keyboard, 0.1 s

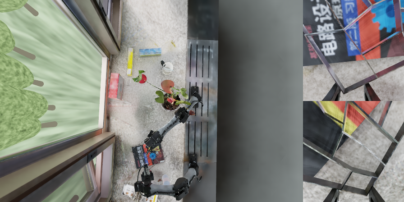R 13 1389 -215, -11 98 -15, -83 -1 55, 45. L -36 1375 -511, -4 97 24, 99 1 14, 36. Camera 1437, 0 100 7, 100 0 0

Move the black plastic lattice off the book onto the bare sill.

R> r1 w4 q1 x1 L> d4 r1 w3 q1
